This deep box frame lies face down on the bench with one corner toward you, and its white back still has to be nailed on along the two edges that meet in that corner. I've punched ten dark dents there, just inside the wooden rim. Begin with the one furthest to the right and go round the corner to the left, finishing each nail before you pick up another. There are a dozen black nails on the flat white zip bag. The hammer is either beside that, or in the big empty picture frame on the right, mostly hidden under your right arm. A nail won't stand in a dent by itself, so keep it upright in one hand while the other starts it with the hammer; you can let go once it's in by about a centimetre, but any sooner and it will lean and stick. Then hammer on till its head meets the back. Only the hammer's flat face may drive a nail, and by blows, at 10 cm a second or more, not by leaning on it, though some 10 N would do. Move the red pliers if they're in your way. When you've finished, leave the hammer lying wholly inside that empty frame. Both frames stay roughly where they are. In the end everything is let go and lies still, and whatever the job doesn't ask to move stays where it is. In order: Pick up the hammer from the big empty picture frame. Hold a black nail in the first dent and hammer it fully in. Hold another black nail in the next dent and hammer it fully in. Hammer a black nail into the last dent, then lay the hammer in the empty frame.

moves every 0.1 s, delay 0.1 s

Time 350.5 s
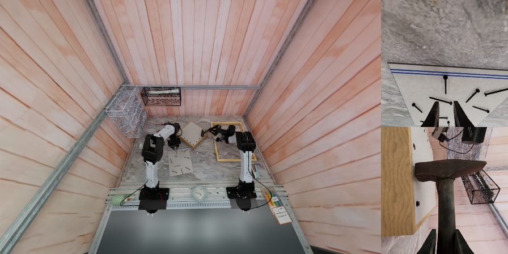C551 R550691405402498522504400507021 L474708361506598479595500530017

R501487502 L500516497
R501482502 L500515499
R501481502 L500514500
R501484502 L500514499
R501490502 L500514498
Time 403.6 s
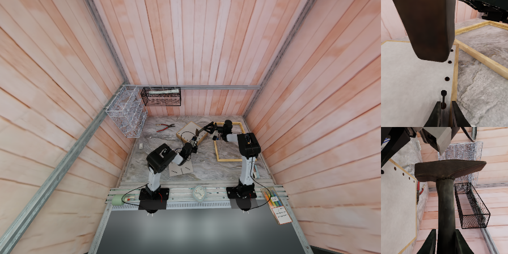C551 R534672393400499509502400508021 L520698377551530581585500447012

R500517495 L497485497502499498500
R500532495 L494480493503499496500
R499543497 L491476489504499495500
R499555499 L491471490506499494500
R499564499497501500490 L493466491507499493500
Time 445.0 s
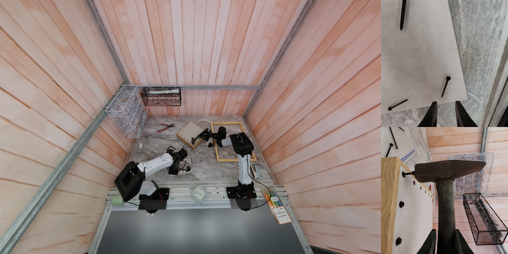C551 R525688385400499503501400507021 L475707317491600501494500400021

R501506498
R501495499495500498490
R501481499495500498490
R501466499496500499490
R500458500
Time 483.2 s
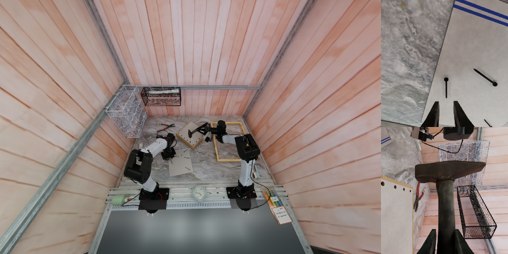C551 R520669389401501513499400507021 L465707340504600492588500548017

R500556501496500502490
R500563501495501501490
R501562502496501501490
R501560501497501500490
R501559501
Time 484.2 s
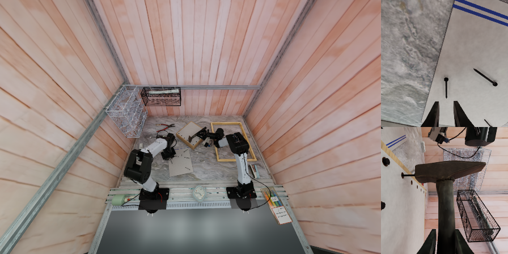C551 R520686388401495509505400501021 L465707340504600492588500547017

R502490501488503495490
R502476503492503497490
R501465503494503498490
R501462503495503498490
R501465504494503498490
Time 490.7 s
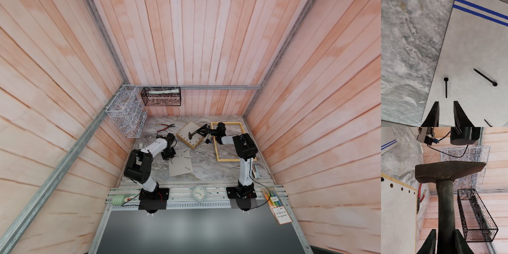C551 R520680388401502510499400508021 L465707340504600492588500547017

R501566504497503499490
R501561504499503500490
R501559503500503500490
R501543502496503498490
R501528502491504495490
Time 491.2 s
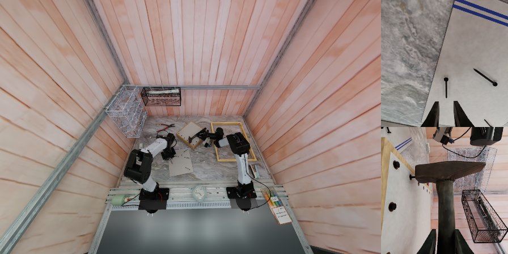C551 R520688388400498508502400501021 L465707340504600492588500547017

R502516503488505494490
R502502503488505493490 L501506498
R502489502489505494490 L502512496
R502478503492505496490 L503516495
R502481503495504497490 L502516494
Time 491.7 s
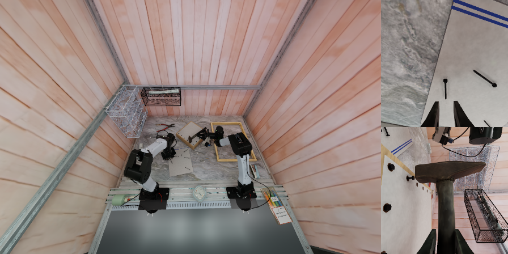C551 R520683388401502510499400506021 L465709340505600492588500547017

R502486503495504497490 L502515496
R501493503494503497490 L503514498
R500494504493503497490 L502514497
R500492505495503498490 L502514496
R500490505497503498490 L501514495
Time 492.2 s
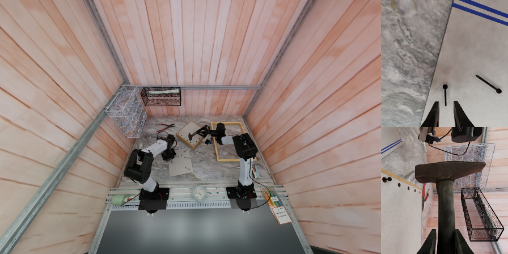C551 R521677388401504511497400509021 L465711340505600494588499547017

R500490506498503499490 L501513494
R500489506499503499490 L501513494
R500489507 L501512494
R500488507 L501512494
R500487507 L501512494
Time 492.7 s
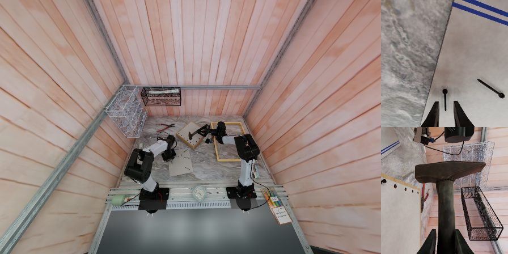C551 R521674387401505512496401511021 L465712340505600494588498547017

R499490507 L501511494
R499493507 L501510494
R499495507 L501509494
R500497507 L501509493
R500496507 L501509493
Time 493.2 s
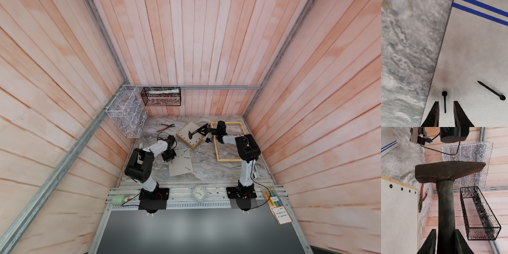C551 R521672388401505512496401511021 L465713340505600494588498547017

R500496506 L500508494
R499496505 L500504497
R500498504 L500503499
R500499502 L500503499
L500502499
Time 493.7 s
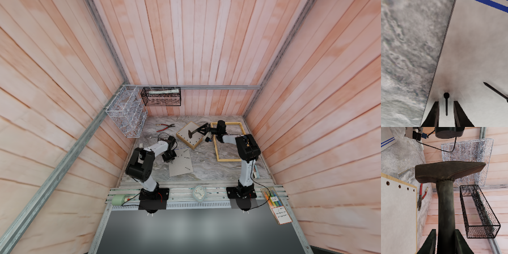C551 R521671389401506514496401511021 L465714339504600492588500548017

L500503499
L500503499
L500503499
L500502499
L500502499
L500503499
L500503499
R500515500 L500503499
R500530499 L500502499
R500543499500499500490 L500503499
R499559499 L500503499
R500573498495499499490 L500502499
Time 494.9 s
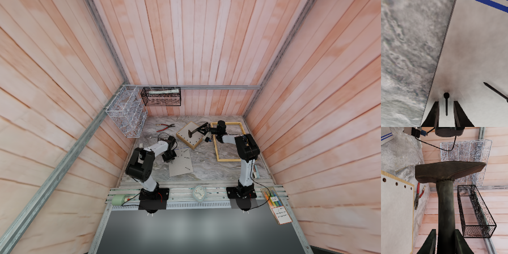C551 R520674390401504514497400506021 L465714339504600492588500548017

R501574495495499499490 L500502499
R501570494497499499490 L500503499
R501564493 L500503499
R501562493 L500502499
R502538493495499498490 L500502499
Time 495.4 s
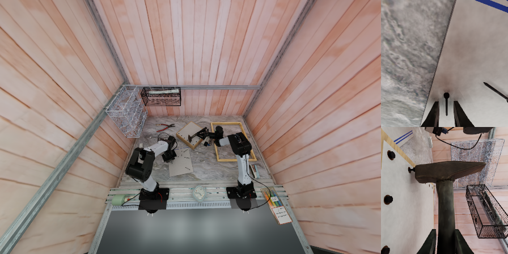C551 R520689390401502513499400505021 L465714339504600492588500548017

R503517493491500496490 L500503499
R503496493488502494490 L500503499
R503476493489501494490 L500502499
R503455494492501495490 L500502499
R503444496494501497490 L500503499
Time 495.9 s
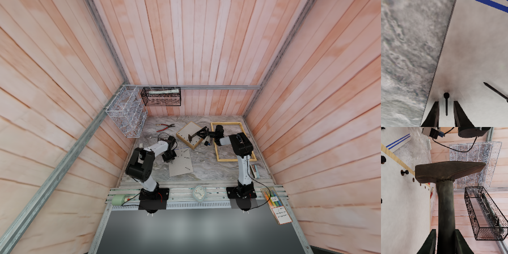C551 R520683390401504512497400506021 L465714339504600492588500548017

R501481497494501497490 L500503499
R500521500493501497490 L500502499
R500557501491501497490 L500503499
R501575501490501497490 L500503499
R501581500492501497490 L500502499
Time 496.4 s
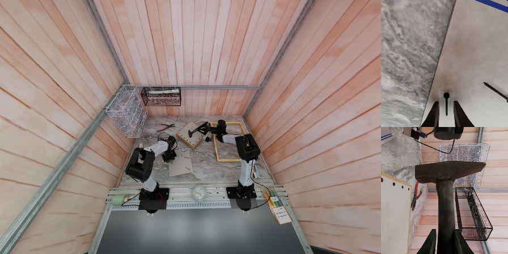C551 R520674390401504512497400505021 L465714339504600492588500548017

R501576498494501498490 L500502499
R501568497497501499490 L500502499
R501563496 L500503499
R502564495 L500503499
R503539495495501498490 L500502499
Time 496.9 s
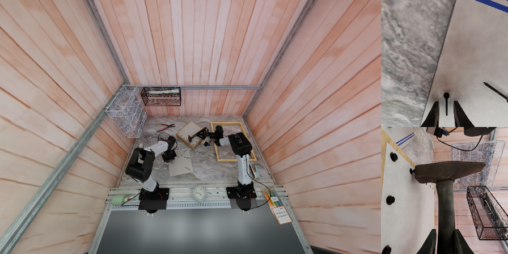C551 R520689390401502511499400503021 L465714339504600492588500548017

R503517495491502495490 L500503499
R504497494488503494490 L500503499
R503476494489502494490 L500503499
R503456494492502496490 L500503499
R502445495494501497490 L500503499
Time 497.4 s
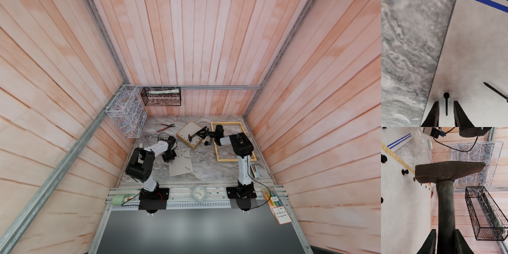C551 R520683390401505512496400507021 L465714339504600492588500548017

R502481497494501497490 L500502499
R501520500494501497490 L500502499
R500556501492501497490 L500503499
R500574501491501497490 L500502499
R501581500491501497490 L500502499
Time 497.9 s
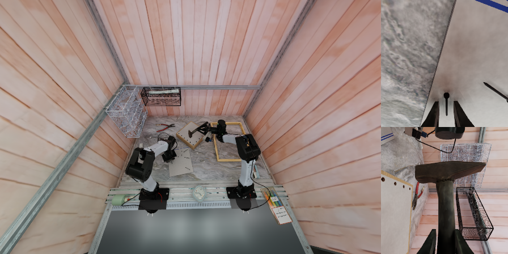C551 R521672390401505513496400504021 L465714339504600492588500548017

R502577498493501498490 L500502499
R501568497497500499490 L500502499
R501563496 L500502499
R501563495 L500503499
R502539495495501497490 L500503499
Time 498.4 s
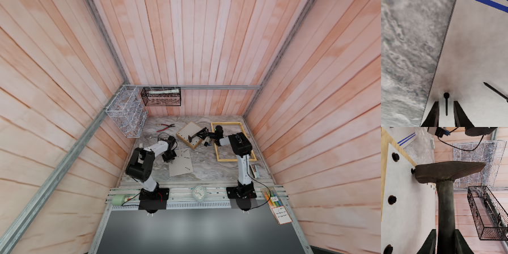C551 R520689390401503511498400503021 L465714339504600492588500548017

R503518494491502495490 L500502499
R504497494488503493490 L500503499
R504477494489503494490 L500503499
R503456494492502495490 L500503499
R502445495494501497490 L500502499
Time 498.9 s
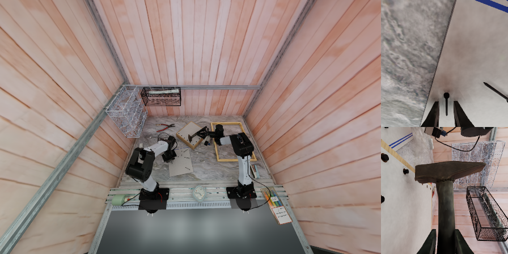C551 R520681390401506513495400506021 L465714339504600492588500548017

R502482496494501497490 L500502499
R501521499494501498490 L500502499
R501557500491500497490 L500502499
R500574500491500497490 L500503499
R500580499491500497490 L500503499
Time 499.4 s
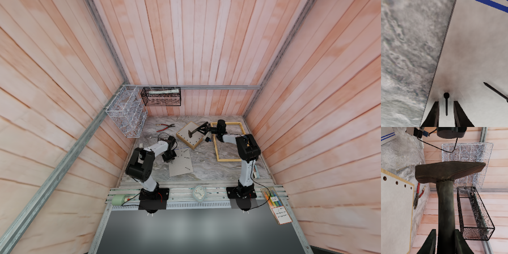C551 R521673390401506513495400505021 L465714339504600492588500548017

R501576496494500498490 L500503499
R501568496497500499490 L500503499
R501564496 L500503499
R501564495 L500503499
R502540495495501498490 L500502499
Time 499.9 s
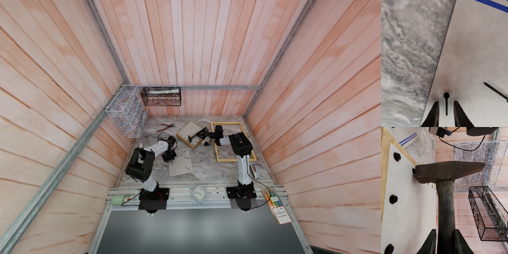C551 R520689390401504511497400503021 L465714339504600492588500548017

R503517494491502496490 L500502499
R504497494489503494490 L500503499
R504476494489503494490 L500503499
R503456494492502496490 L500503499
R503444494494501497490 L500502499
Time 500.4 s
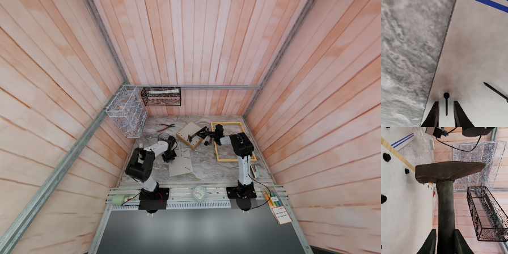C551 R520681390401507512494400507021 L465714339504600492588500548017

R502465496494501498490 L500503499
R501489499494501498490 L500502499
R500512499492501497490 L500503499
R500522500491500497490 L500502499
R500519500493500498490 L500502499
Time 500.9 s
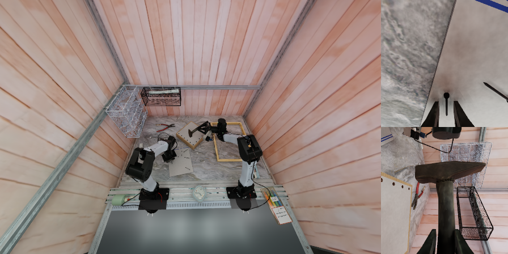C551 R521668389401507513494400506021 L465714339504600492588500548017

R500516500495500498490 L500503499
R500515500496500499490 L500502499
R500514500496500499490 L500503499
R500513500497500499490 L500503499
R500511500 L500503499
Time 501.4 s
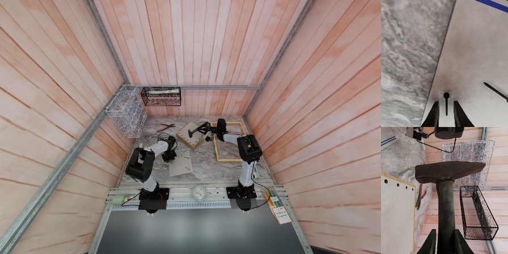C551 R521670389401508513493401510021 L465714339504600492588500548017

R500507499 L500503499
R500503499 L500502499
R500502499 L500502499
L500503499
L500503499
L500503499
L500502499
L500502499
R500515499 L500503499
R500530499 L500503499
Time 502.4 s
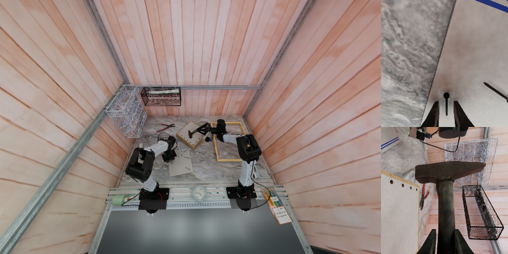C551 R521672389401509513492401511021 L465714339504600492588500548017

R500543499 L500503499
R500546500 L500502499
R500540501503500502490 L500503499
R499533503506500502490 L500502499
R499531503507500503490 L500502499
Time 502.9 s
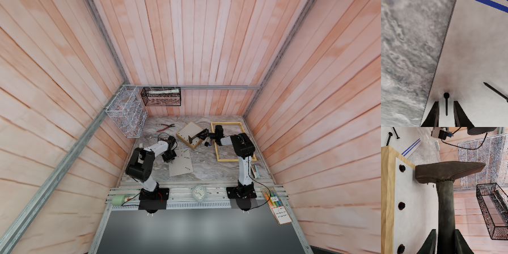C551 R521690388401510512492401515021 L465714339504600492588500548017

R500545503504501501490 L500503499
R501559503 L500502499
R501537503495504496490 L500502499
R502514503491506494490 L500502499
R503494502488507492490 L500502499
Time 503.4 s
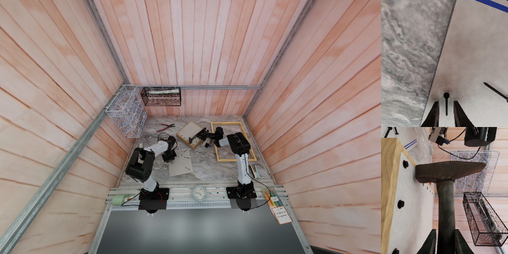C551 R520690388400501507499400502021 L465714339504600492588500548017

R503473502489507493490 L500502499
R502452501493505494490 L500502499
R501431501498503497490 L500503499
R500454500 L500503499
R498485502 L500503499
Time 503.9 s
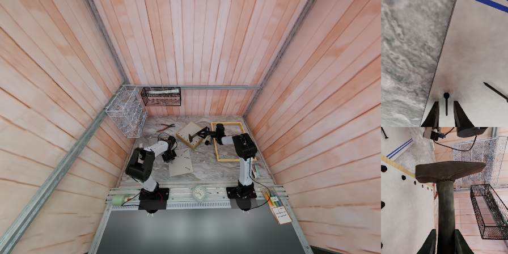C551 R522679388401509513492401513021 L465714339504600492588500548017

R498518502 L500502499
R498537502 L500503499
R498545501 L500502499
R499543501 L500503499
R498537501505500502490 L500502499
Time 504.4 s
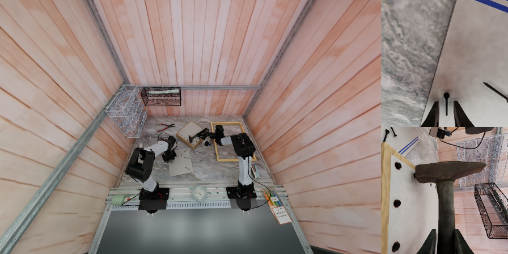C551 R521690389401510512492401515021 L465714339504600492588500548017

R499545501504501500490 L500502499
R499559501 L500502499
R500537501495503496490 L500503499
R501515501491505494490 L500502499
R502494501488506492490 L500503499
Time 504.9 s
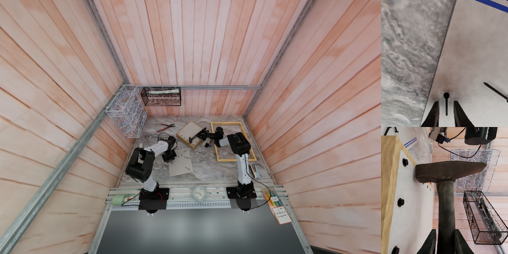C551 R521690388400502508499400502021 L465714339504600492588500548017

R502473501489505493490 L500502499
R501452500493504495490 L500503499
R500431499497502497490 L500502499
R499439500 L500502499
R498454501503500500490 L500503499
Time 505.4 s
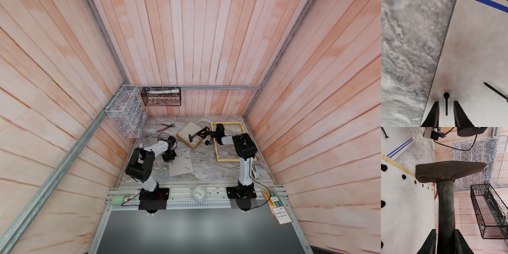C551 R522679388401510513492401514021 L465714339504600492588500548017

R498474501 L500502499
R498486500 L500502499
R498485500 L500503499
R498483500504500501490 L500503499
R498482500504500502490 L500503499
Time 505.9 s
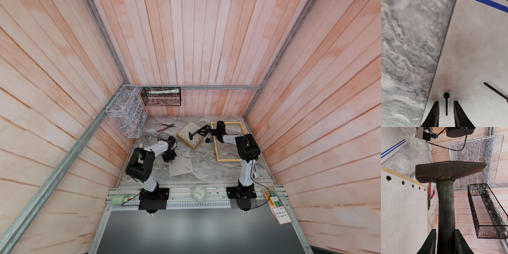C551 R522677389402511513491402516021 L465714339504600492588500548017

R498481500505500502490 L500502499
R498482500505499502490 L500502499
R498486500504499501490 L500503499
R499492500 L500503499
L500502499
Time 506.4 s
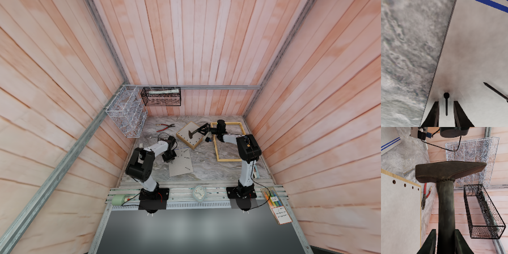C551 R521672389401509514492401511021 L465714339504600492588500548017

R500504499 L500502499
R500504499 L500503499
R500504499 L500503499
R500504499 L500503499
R500504499 L500503499
R500504499 L500502499
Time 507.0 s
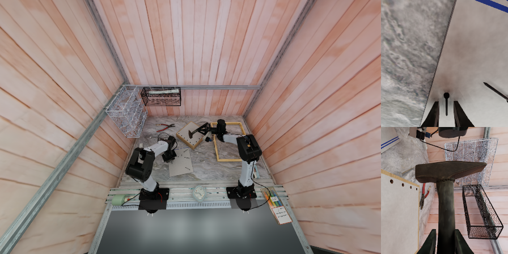C551 R521672389401509514492401511021 L465714339504600492588500548017

R500503499 L500502499
R500503499 L500503499
R500503499 L500503499
R500503500 L500502499500500500483
R500503499 L500502499500500500483
R500502499 L499503498499500500494
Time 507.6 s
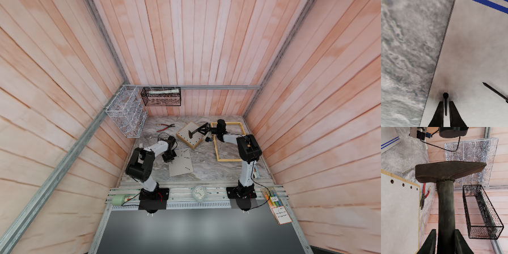C551 R521672389401510514492401511021 L465714339505600493588499548001

R500502500 L499503498
R500502500 L499502498
R500502500 L499502498
R498501509500500503490 L499491498
R497499518500499506490 L499479498
R495498527501498508490 L499472499506504500499
R495498533502498509490 L499465502515507500499
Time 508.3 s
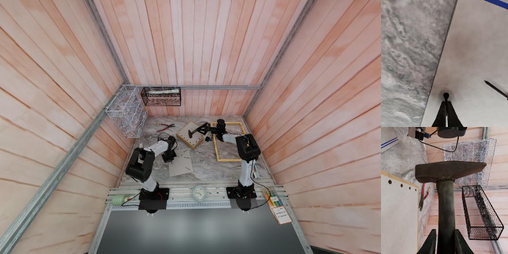C551 R520672392401506511495401512021 L465713338504600491588501548001

R497496534502499510490 L501462504522511499499
R497494533502499510490 L500464505524513500499
R500494524502500508490 L502469511525513501499
R503494515501502505490 L503472516526513501499
R505494508501503503490 L506473520527514501499
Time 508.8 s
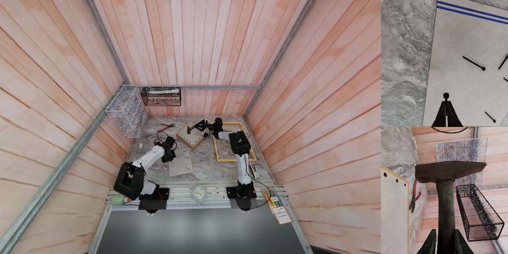C551 R517673401400497506503401511021 L467702338507599515593488535001

R504495507501503502490 L507472523528514501499
R504497509501504502490 L509471527529514501499
R504497510500505502490 L510471528530513501499
R504498510500505501490 L511471530531513500499
R503500509500505501490 L513470531532513500499
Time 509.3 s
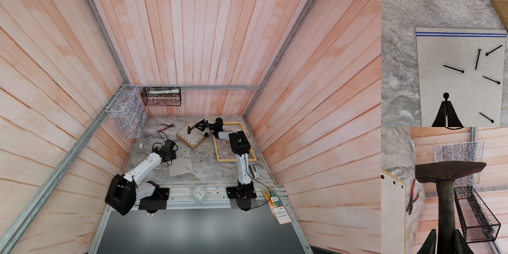C551 R517671400400496505505401510021 L470697342511592537597482517001

R502502508499504500490 L514467533533513499499
R500503505 L515465535533513499499
R499503503 L516462536534513498499
R499503501 L516460536535513498499
R499502500 L518459535536514498499
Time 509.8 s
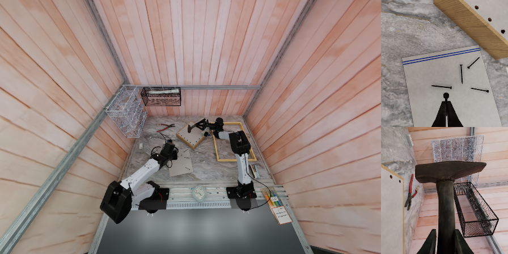C551 R518671402401495509506401509021 L474694349520578560598479495001

L519456535537514498499
L520454535538514497499
L521451535538514496499
L521451534539514496499
L522450534539515496499
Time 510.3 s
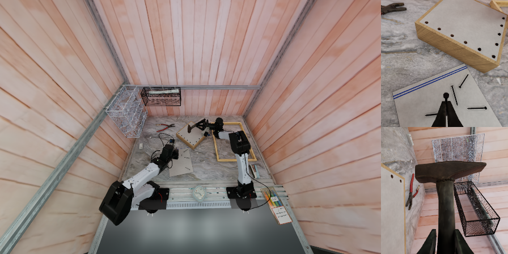C551 R518672403401496509505401511021 L479691356531558575595484474001

L521451533539515496499
L520448533540514495499
L521445532541515494499
L521442531542515494499
L521440530536511494499
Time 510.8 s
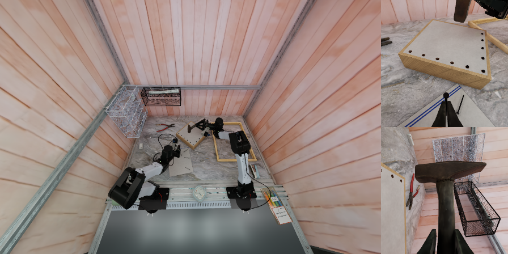C551 R518672403401496509505401510021 L484691364543540581590491457001

L520439528530508494499
L520439527525505495499
L520441530522503495499
L519449529519502496499
L518457526516501496499
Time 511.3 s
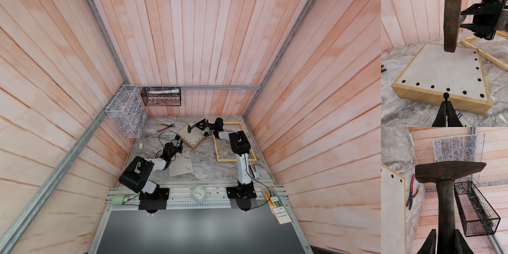C551 R518672403401496509505401510021 L491685373550525583586496449001

L517461526514501497499
L516461527514500497499
L514466525514499497499
L512474522513499497499
L507478516513499497499
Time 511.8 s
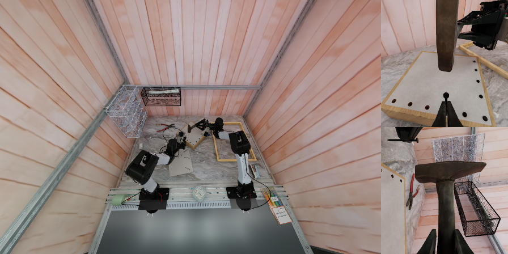C551 R518672403401496509505401510021 L497685379551525582585496448001

L504476513514499496499
L503471511515499496499
L502471510515499495499
L502475509514500496499
L502479508514500496499
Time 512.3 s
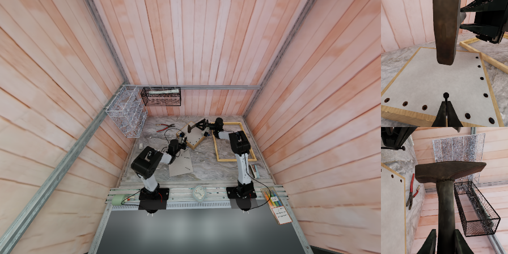C551 R518672403400496509505401510021 L498689381551524583586497448001

L501480507513500496499
L501476506513500497499
L501474506513500496499
L501473506513500496499
L501478506513500497499
